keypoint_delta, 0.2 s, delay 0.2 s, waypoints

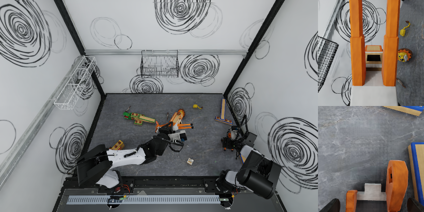R 487 852 396, 2 76 65, 100 0 -3, 80. L 83 669 403, 46 13 88, 34 89 -31, 32. Camera 886, 0 77 64, 100 -1 0

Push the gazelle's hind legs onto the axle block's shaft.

R498514507499501501508501496 L501500499494486506503511497
